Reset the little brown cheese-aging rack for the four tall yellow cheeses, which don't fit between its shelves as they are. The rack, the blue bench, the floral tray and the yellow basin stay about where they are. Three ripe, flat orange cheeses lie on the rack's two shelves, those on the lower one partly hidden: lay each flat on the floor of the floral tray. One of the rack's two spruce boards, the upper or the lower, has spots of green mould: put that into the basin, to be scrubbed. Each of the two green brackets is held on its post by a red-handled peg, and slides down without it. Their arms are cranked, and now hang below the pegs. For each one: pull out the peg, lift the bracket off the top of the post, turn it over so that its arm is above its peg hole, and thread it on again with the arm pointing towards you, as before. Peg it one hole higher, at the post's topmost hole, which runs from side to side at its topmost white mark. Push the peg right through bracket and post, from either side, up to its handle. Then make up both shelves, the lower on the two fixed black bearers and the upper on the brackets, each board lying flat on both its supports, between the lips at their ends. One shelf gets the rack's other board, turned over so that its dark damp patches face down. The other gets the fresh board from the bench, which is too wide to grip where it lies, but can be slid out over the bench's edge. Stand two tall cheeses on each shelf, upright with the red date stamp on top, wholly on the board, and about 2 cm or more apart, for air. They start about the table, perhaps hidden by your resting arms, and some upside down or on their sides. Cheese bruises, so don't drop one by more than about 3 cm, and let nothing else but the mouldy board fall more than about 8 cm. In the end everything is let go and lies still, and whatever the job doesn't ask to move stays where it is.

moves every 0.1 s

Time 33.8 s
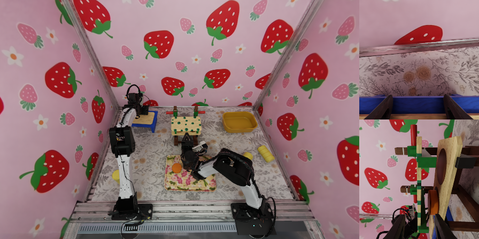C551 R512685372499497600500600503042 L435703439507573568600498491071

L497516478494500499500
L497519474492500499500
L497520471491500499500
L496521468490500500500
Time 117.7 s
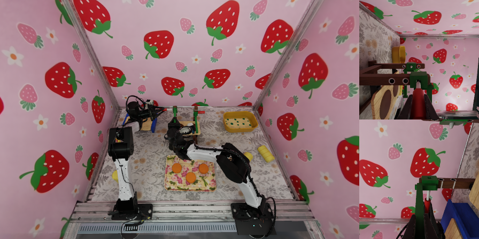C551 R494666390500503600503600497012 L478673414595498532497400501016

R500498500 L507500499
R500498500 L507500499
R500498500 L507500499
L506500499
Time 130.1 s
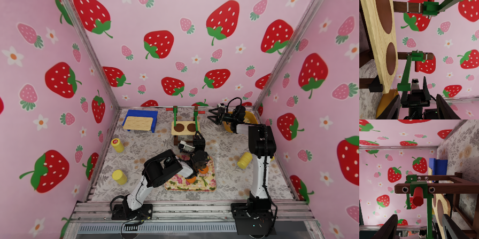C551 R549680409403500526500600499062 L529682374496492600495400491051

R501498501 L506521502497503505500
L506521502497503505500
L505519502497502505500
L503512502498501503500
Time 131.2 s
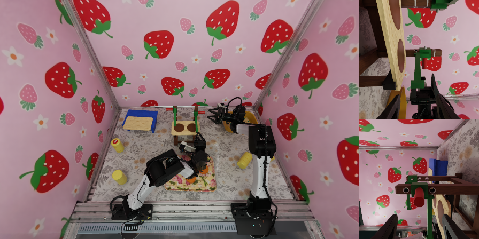C551 R550680409403500526500600500062 L531687374499494600499400494051

R493499502 L498500507
R490499503 L499500508
R489500504 L500500508498500500500
R490502503 L501500507
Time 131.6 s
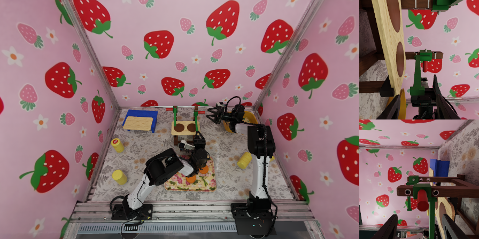C551 R547678410403499526500600502062 L530687377497495600499400495051

R491504503 L500500508
R491505504 L500500508
R491504504 L500499508
R490504504 L501499508
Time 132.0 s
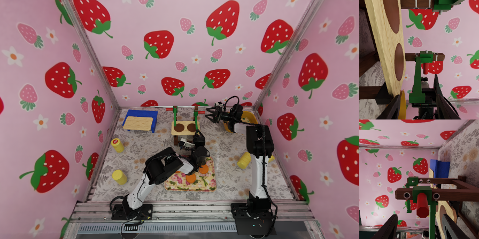C551 R545678411403499526500600502062 L530687380497496600499400496051

R490504503 L501501508
R491504503 L501501507
R491504503 L501501507
R490504503 L501501508
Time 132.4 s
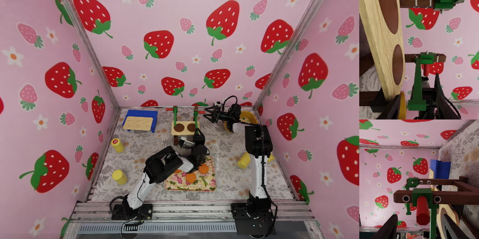C551 R543678411403499526500600502062 L530687382497496600499400496051

R491504504 L501500508
R490505503 L500501508500500500486
R490505503 L500501508500500500486
R491505503 L501501507500500500492
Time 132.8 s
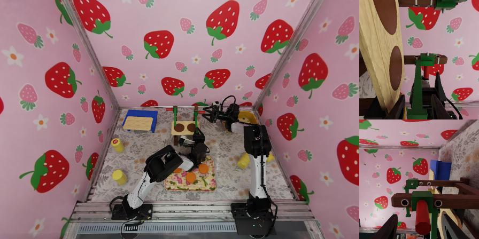C551 R540679412403499526500600502062 L530687385497496600499400496037

R491504503 L501500508
R491504503 L501499508
R492504503 L500499507
R494504502 L500500508
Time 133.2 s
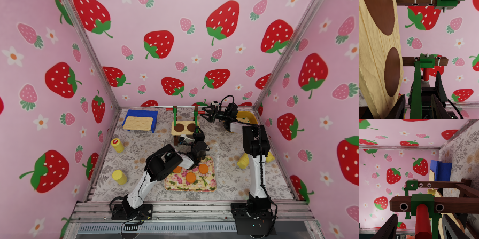C551 R538678413403499526500600502062 L530687387497496600498400496037

R496504502 L500501508
R497504501 L501501508
R497504501 L501500508
R497504501 L501499508
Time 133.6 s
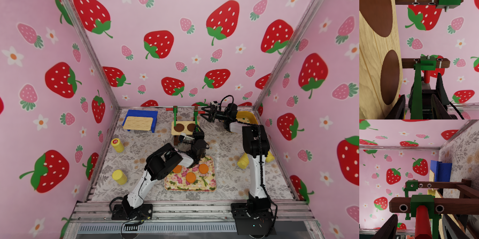C551 R538679413403499526500600501062 L530687390497496600498400496037

R497504501 L501499506
R498504501498500499478 L501500503
R499503500498500499478
R500501500499500500488
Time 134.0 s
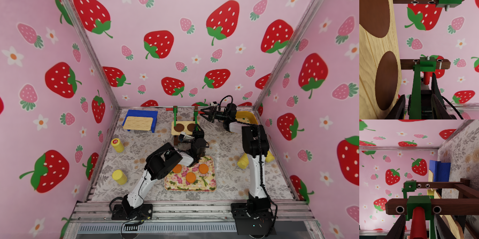C551 R537680413403501526500600500041 L530686391497496600499400496037

hold
hold
hold
hold
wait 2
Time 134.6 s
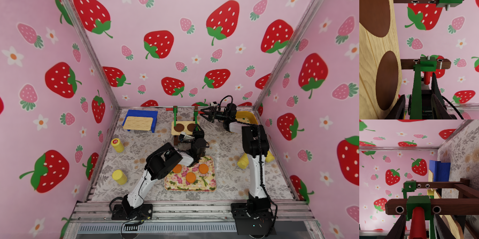C551 R537680413403501526500600499040 L530687391497496600499400496037

hold
hold
hold
hold
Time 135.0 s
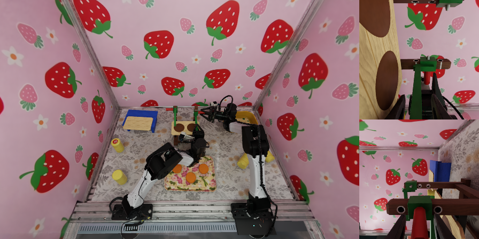C551 R537679413403500526500600500040 L530687391497496600499400496037

hold
R500501500500500500460 L500500500500501500464
R500501500500500500460 L500500500500501500464
R500501500500500500484 L500500500500500500486
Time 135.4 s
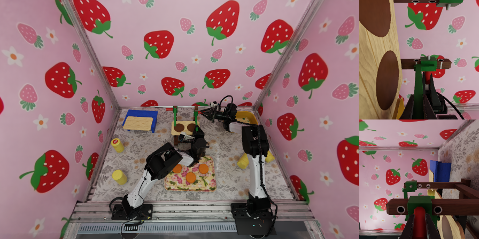C551 R537679413403500526500600500016 L530687391497497600499400497012

R500501500500500500485 L500500500500500500489
R500501500500500500485 L500500500500500500489
L500500500500500500489
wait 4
R503500500
R506500500 L499500499
R507500500
R509500499
R511501499
R512500500
R514500499
R516500500
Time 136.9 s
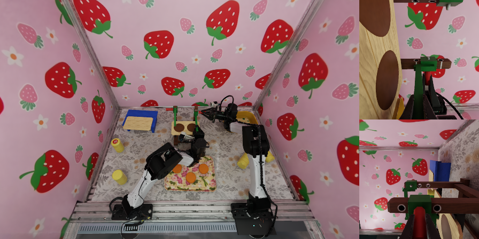C551 R539679413403500526500600500016 L530687391498497600499400497012

R514500499
R513500499
R513500499
R513500499
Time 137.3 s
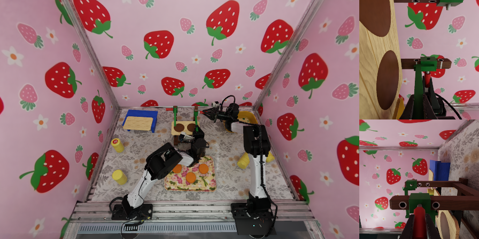C551 R541679413403500525500600500016 L530687391498496600499400496012

R515500499
R516500499
R515500499
R515500499
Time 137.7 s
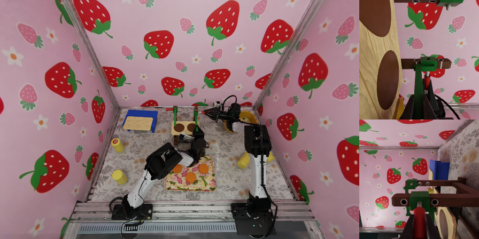C551 R543679413403500525500600500016 L530687391498496600499400496012

R515500499
R514500499
R516500499
R516500499
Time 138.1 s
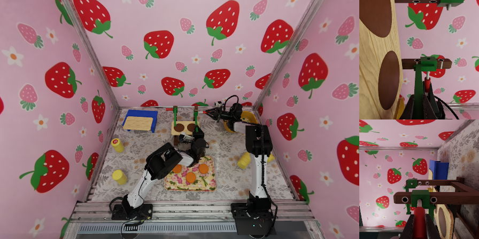C551 R546679414403500525500600500016 L530687391498497600499400497012

R513500498
R512500498 L500497501
R511500497 L501495501
R509500496 L501491501503500496490
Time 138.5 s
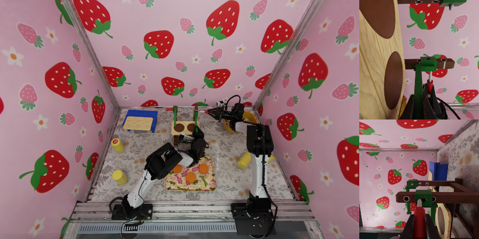C551 R549679414404500527500600500016 L530688391498498600501400498012

R507500496 L502488502504500494490
R505500496 L502488502504500494490
R504500496 L503485502505500493490
R504500496 L503482502506500491490
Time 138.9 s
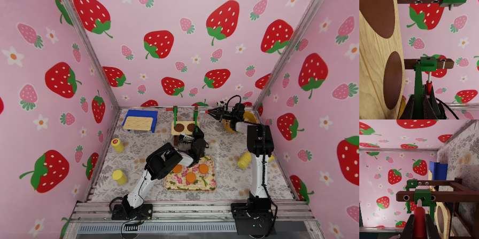C551 R550680414404500526500600500016 L530688391498498600500400498012

R504500497 L504481503506500491490
R503498498 L503479503506500490490
R501496499 L503476503507500490490
R500496499 L503477502506500492490
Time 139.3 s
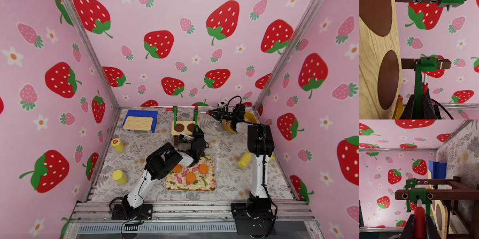C551 R551681413403500526500600499016 L530687391498496600497400496012

R500496499 L503477502505500493490
R499496499 L503474502505500493490
R500495500 L502473502505500493490
R500495500 L502471502505500493490
R500495500 L502468502505500494490
R500495500 L501467502505500494490
R500495500 L501464501505500494490
R500495500 L501462501505500494490
R500495500 L501462501505500494490
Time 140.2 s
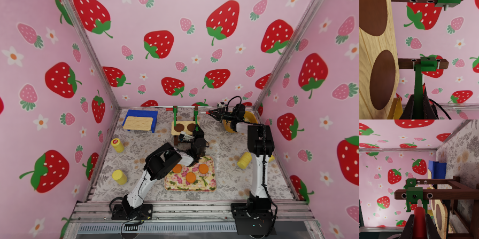C551 R551681413403500526500600499016 L530685391498496600497400496012

R500495500 L501461501505499494490
R500496500 L501461501505499494490
R500497500 L501462501505500494490
L500462501505500494490
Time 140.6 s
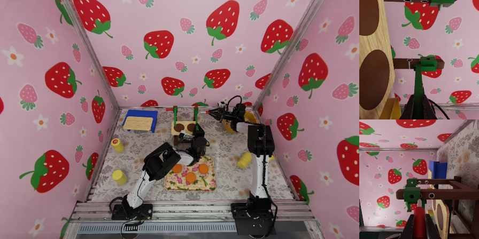C551 R551680413403500526500600499016 L530682391498496600496400496012

L501461501505500494490
L501462501505500494490
L501462501505500494490
L500462501505500494490
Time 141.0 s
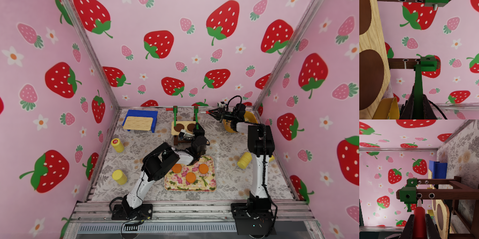C551 R551680413403500526500600499016 L530680391498496600496400496012

L500462500505500494490
L500461500505500494490
L501461500505500494490
L500460501505500493490
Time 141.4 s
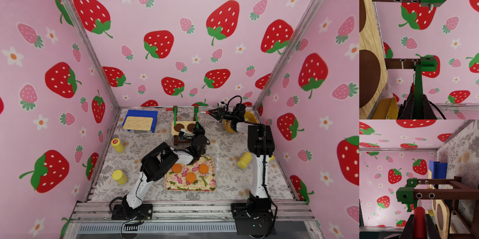C551 R551680413403500526500600499016 L530678391498496600497400496012

L500459501505500493490
L500460500505500494490
L500464500504500494490
L500466500504500495490
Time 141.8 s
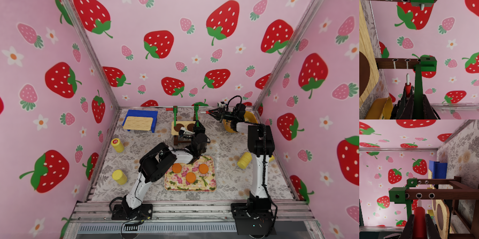C551 R551680413403500526500600499016 L530674391498495600495400495012

L500466500504500495490
L500465500504500495490
L500464500504500495490
L500463500504500494490
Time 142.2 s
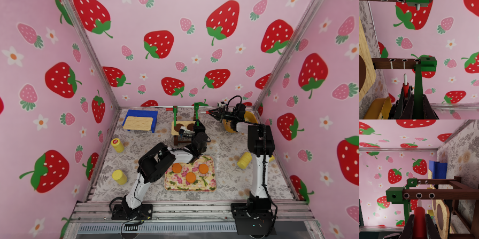C551 R551680413403500526500600499016 L530672391498496600496400496012

L500464500504500494490
L500464500504500494490
L499465500504500495490
L499467500504500495490
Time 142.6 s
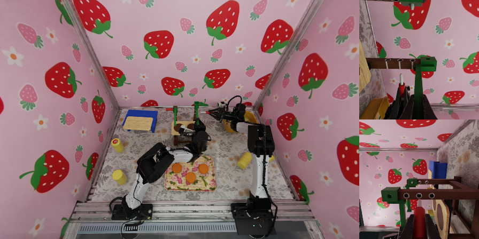C551 R551680413403500526500600499016 L530670391498496600495400496012

L499469500504500495490
L500471500505500495490
L500472500505500495490
L500472500505500495490
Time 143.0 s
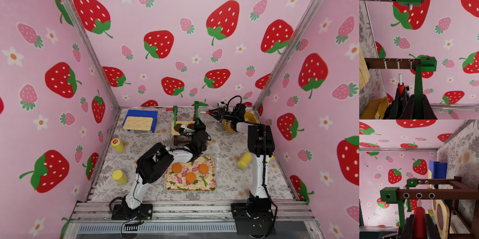C551 R551680413403500526500600499016 L530669391498496600496400496012

L500472500505500495490
L500474499504500495490
L499480499503500496490
L499489499
